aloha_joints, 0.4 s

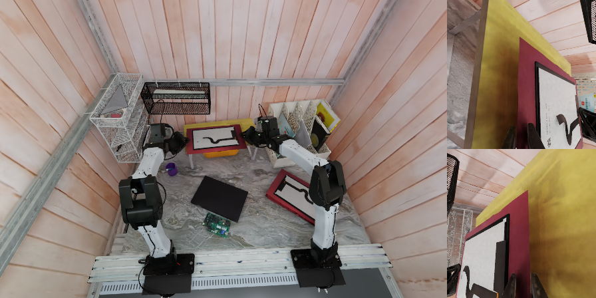R joints 21 119 100 -13 -21 51, 533 -30 208, 60 62 -50, 0 -63 -78, 14. L joints 6 105 83 -19 37 -40, 503 249 209, 65 -54 -53, 14 -60 79, 11. Camera -104 103 896, 62 -4 -78, -4 -100 2
[0.097, 1.835, 1.448, -0.335, 0.647, -0.700, 0.12, 0.369, 2.083, 1.749, -0.231, -0.361, 0.881, 0.15]

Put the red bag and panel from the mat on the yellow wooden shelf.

[0.079, 1.991, 1.640, -0.311, 0.646, -0.701, 0.09, 0.333, 2.239, 1.990, -0.283, -0.416, 0.850, 0.13]
